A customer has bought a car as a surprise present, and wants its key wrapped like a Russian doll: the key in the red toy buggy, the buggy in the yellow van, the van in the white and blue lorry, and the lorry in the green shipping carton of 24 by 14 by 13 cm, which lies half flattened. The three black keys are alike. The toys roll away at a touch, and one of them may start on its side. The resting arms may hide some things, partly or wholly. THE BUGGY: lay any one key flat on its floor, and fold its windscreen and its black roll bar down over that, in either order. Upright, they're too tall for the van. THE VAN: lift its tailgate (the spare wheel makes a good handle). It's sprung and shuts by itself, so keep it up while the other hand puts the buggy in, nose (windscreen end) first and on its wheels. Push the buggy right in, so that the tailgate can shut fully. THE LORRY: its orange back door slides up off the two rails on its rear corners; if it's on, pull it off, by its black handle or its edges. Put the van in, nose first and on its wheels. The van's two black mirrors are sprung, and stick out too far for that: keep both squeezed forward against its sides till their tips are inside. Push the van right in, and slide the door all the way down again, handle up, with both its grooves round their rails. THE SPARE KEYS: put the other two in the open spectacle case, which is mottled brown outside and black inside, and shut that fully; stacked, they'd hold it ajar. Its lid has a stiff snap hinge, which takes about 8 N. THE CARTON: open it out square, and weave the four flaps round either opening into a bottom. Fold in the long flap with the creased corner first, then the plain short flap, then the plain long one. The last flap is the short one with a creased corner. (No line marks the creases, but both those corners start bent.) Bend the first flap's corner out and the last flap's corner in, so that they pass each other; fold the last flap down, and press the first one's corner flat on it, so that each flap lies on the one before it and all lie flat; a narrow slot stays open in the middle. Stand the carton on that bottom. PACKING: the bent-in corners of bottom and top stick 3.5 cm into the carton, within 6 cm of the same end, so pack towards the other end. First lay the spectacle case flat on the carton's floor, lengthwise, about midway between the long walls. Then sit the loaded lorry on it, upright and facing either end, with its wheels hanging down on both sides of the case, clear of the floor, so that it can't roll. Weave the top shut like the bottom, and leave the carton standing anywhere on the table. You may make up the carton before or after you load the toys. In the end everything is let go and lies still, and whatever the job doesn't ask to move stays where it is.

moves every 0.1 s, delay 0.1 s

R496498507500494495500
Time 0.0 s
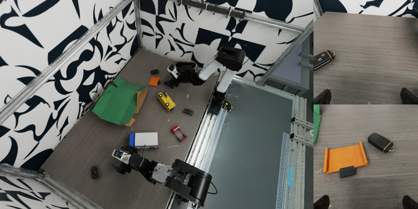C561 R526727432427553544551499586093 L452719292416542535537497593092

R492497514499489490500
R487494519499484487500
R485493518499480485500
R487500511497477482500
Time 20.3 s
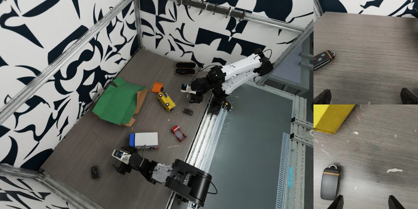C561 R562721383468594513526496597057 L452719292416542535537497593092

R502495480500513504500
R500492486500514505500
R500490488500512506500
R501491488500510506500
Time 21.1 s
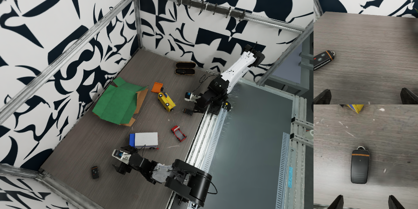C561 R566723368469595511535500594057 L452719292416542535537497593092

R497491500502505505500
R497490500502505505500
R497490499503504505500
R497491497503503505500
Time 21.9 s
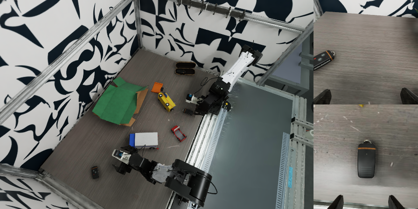C561 R567723364469595511538501592057 L452719292416542535537497593092

R495491505503502505500
R495491505503502504500
R495491505503501504500
R495491505503501504500
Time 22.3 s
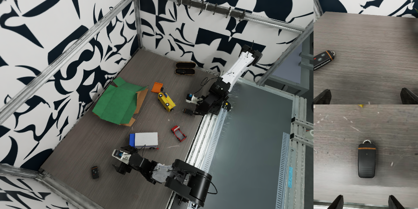C561 R567723364469595511539502592057 L452719292416542535537497593092

R495491505503501504500
R495491505503502504500
R495491505503502504500
R495492505503501504500
R496493505503501504500
R496493504503501504500
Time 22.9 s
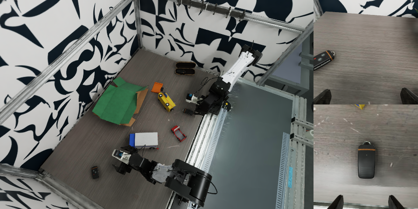C561 R567722364469594512539501592057 L452719292416542535537497593092

R497493504503501503500
R497494504502501503500
R497494503502501503500
R497494503502501503500
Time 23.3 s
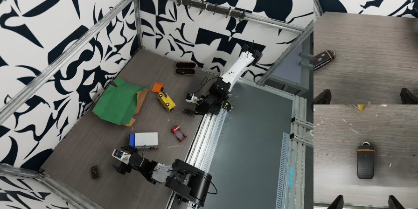C561 R567722364468594512539501592057 L452719292416542535537497593092

R497494503502501503500
R497494503502501503500
R497494503502501503500
R497494503502501503500
R497494502502501503500
R498495501
R499497501
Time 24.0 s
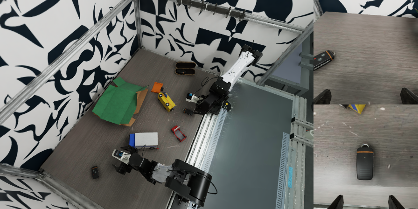C561 R566721365467593514540500592057 L452719292416542535537497593092

R499499501
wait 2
R492508503
R485518506500501501500
R486518506
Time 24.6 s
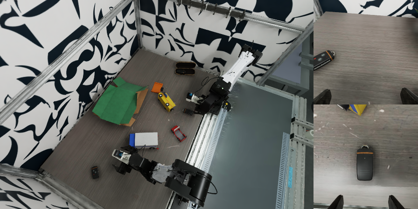C561 R565721365466593515541500591057 L452719292416542535537497593092

R487524506
R488523503
R490521502
R493521501
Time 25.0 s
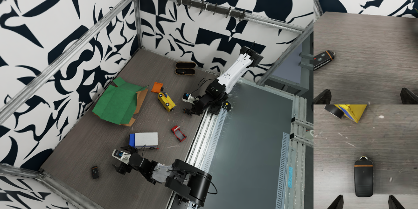C561 R561727367466593516543500591057 L452719292416542535537497593092

R494519499
R496519501
R498516501
R499514500
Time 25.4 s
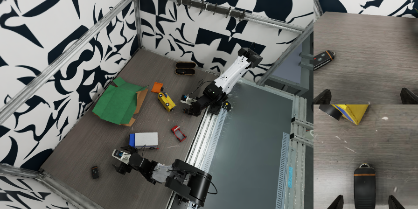C561 R559731368465592516542500591057 L452719292416542535537497593092

R500515500
R501516501
R502517501499499497500
R502516501499499497500
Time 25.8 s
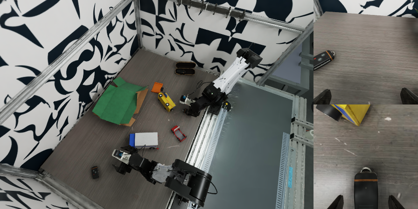C561 R558733368464592516542500591057 L452719292416542535537497593092

R503513500499499498500
R504511500499498498500
R504509500499498498500
R504508501499499497500
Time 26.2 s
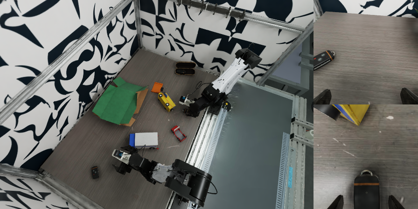C561 R557735368464592516542500591057 L452719292416542535537497593092

R505508501499499497500
R505508501499499497500
R505508501499499497500
R505508501499499497500
R505508501499499497500
R505508501499499497500
R505507501500499497500
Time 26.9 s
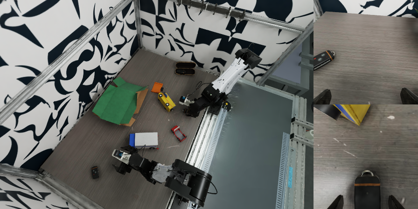C561 R558735368464592516542501591057 L452719292416542535537497593092

R503505501
R501502500
hold
hold
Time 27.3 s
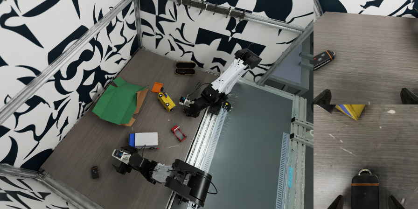C561 R558736368466593515541500591057 L452719292416542535537497593092

R501501500500499500460
R501501500500499500460
R501501500500500500477
R501501501500500500487
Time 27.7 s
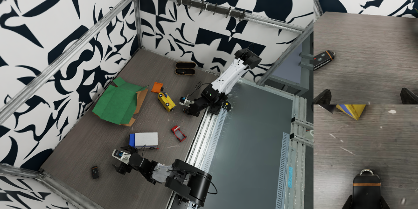C561 R558736368466593515541500591031 L452719292416542535537497593092

R501501501500500500487
R501501501500500500487
R500488504
R499476508501499500490
R496473521502497500490
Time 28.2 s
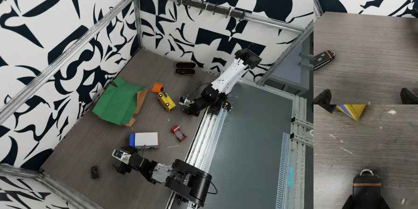C561 R558736368466593515541500591031 L452719292416542535537497593092

R491475531503495500490
R490482539505493499490
R494489527504492498490
R496490525504489499490
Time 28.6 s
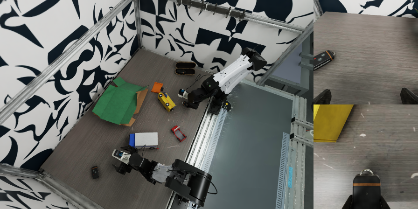C561 R557730380467593518543498590031 L452719292416542535537497593092

R497489528504489499490
R497488537504490500490
R499492529504491499490
R503494527504489499490
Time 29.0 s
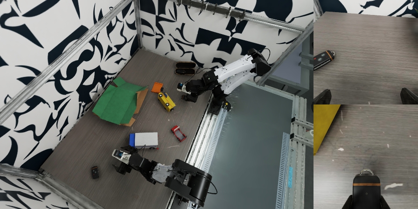C561 R556727391467592520540494592031 L452719292416542535537497593092

R506494529504488498490
R508492537504489499490
R505492527503489500490
R507493524503487499490
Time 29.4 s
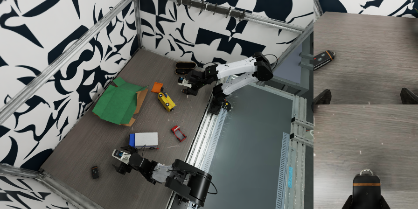C561 R558726403468592523537490592031 L452719292416542535537497593092

R510493524503486499490
R514491532504487500490
R510491524504488500490
R506491523504487500490
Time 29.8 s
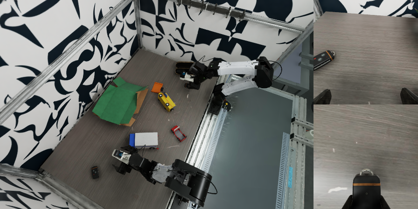C561 R563725414469592524532486594031 L452719292416542535537497593092

R503490526504486500490
R504487536504487501490
R499484530505489503490
R493481531506487504490
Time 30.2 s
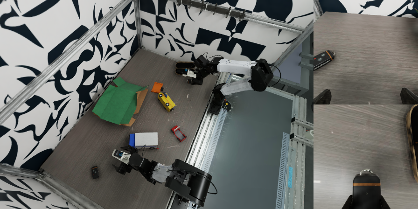C561 R569725423472593524527484595031 L452719292416542535537497593092

R490481535507486504490
R491481542507488504490
R491482538507490504490
R490482532507489505490
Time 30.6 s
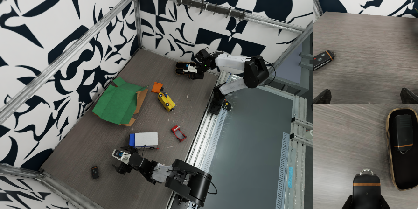C561 R571723433472593524520481596031 L452719292416542535537497593092

R490483528506490505490
R491484527505492505490
R490485524505493504490
R490485521505494504490
